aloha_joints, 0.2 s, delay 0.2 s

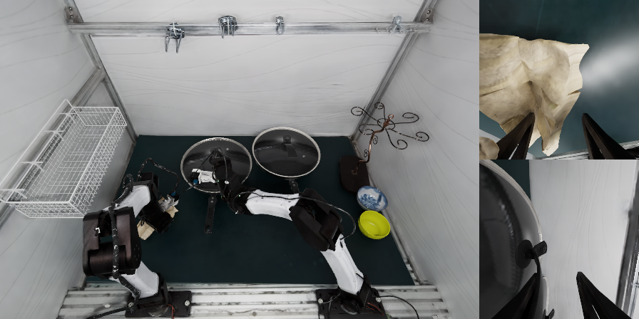R joints 52 129 91 29 37 -81, 455 128 192, 96 27 -12, 13 -2 99, 56. L joints 8 92 54 -51 -3 43, 255 354 37, -1 6 -100, -57 -82 -4, 67. Camera -131 58 883, 64 -2 -76, -1 -100 1
[0.143, 1.611, 0.944, -0.897, -0.061, 0.755, 0.71, 0.913, 2.245, 1.580, 0.500, 0.644, -1.407, 0.60]

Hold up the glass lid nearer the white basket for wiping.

[0.135, 1.598, 0.960, -0.884, -0.071, 0.747, 0.80, 0.915, 2.247, 1.581, 0.407, 0.636, -1.402, 0.60]
